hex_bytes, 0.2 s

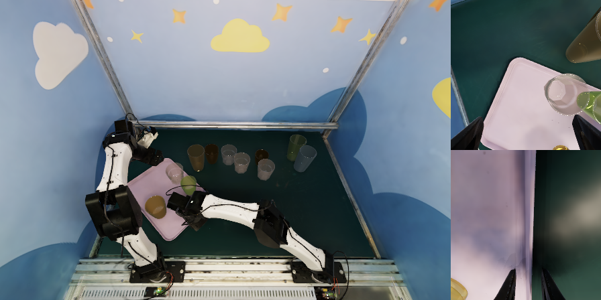R -126 859 307, -16 98 15, 70 22 -68, 29. L -315 693 530, 16 87 47, 94 1 -35, 97. Camera 879, 1 77 64, 100 -2 0

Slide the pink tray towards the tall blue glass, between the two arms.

8058007FC800800800B73800800800800800800000
